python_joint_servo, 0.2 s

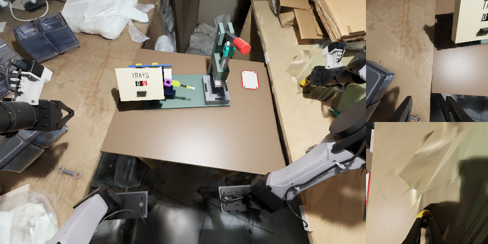R joints -42 116 94 -37 -18 -27, 415 -530 110, 57 -9 -81, -17 -98 -1, 11. L joints 32 65 71 -69 21 35, 242 319 227, 53 -7 -85, -13 -99 0, 45. Camera 32 10 599, 41 -4 -91, -6 -100 1
right.servo_j([-0.728, 2.030, 1.647, -0.638, -0.310, -0.476])
right.gripper.move(0.011)
left.servo_j([0.562, 1.140, 1.245, -1.212, 0.358, 0.618])
left.gripper.move(0.045)

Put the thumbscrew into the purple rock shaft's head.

right.servo_j([-0.729, 2.007, 1.683, -0.667, -0.317, -0.481])
right.gripper.move(0.000)
